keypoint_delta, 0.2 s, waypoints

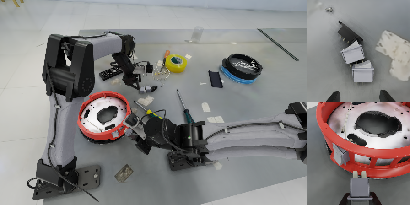R -36 496 192, -73 61 32, 41 1 91, 24. L -33 504 472, 46 89 -4, -9 0 -100, 50. Camera 555, 8 81 58, 100 -9 0

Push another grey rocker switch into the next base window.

R500500500510500522490500477 L499500499501499494501500503
